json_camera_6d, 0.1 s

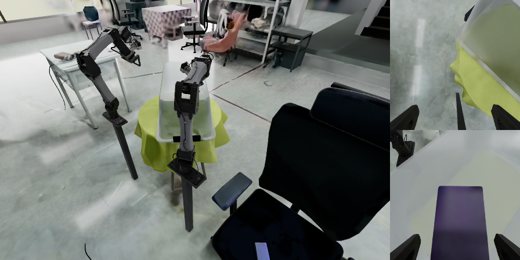R -48 -249 1118, -51 22 83, 71 -45 55, 92. L -417 -469 1330, 33 43 84, 74 43 -52, 92. Camera 820, 0 -76 -65
{"right": {"position": [-0.048, -0.249, 1.118], "rotation": [-0.495, -0.866, -0.075, 0.705, -0.450, 0.547], "gripper": 0.092}, "left": {"position": [-0.417, -0.469, 1.330], "rotation": [0.580, -0.795, 0.178, 0.742, 0.427, -0.517], "gripper": 0.092}}

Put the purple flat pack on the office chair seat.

{"right": {"position": [-0.048, -0.249, 1.118], "rotation": [-0.495, -0.866, -0.075, 0.705, -0.450, 0.547], "gripper": 0.088}, "left": {"position": [-0.417, -0.469, 1.330], "rotation": [0.580, -0.795, 0.178, 0.742, 0.426, -0.517], "gripper": 0.092}}
